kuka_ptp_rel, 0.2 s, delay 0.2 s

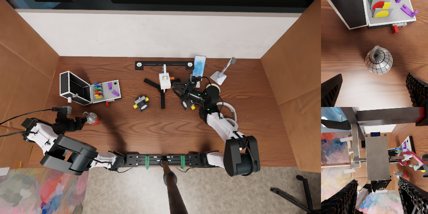R joints 10 85 41 42 -55 90, 361 -50 266, 43 90 -2, -3 -1 -100, 54. L joints 64 98 71 -61 37 62, 220 486 133, 55 -22 -81, -4 -97 24, 89. Camera 26 39 902, 33 -2 -94, 0 -100 2

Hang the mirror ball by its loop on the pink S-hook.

L: PTP_REL {A1 0.02, A2 -0.25, A3 -0.16, A4 0.12, A5 -0.13, A6 0.14}
L: GRIP(89.8)
